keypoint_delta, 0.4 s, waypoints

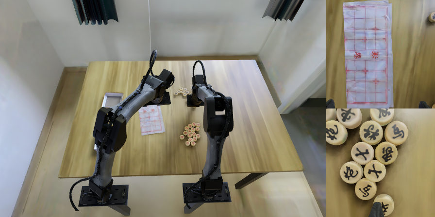R 197 908 647, 1 94 33, 100 -1 0, 0. L -25 776 566, -6 92 38, 99 0 13, 92. Camera 932, 1 83 56, 100 -2 0

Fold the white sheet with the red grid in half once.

R500509495491500498500500499 L500500500504500500496500499
